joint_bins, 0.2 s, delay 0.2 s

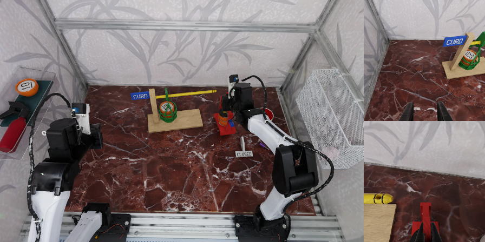R joints 14 99 72 -4 4 1, 502 -195 205, 85 13 -51, 16 -99 2, 7. L joints -2 43 64 -50 -2 -1, 246 302 334, 87 0 -49, 0 -100 0, 27. Camera -146 6 945, 57 0 -82, 2 -100 1

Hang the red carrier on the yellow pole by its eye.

132 137 132 133 133 131 0 128 128 128 128 128 128 76
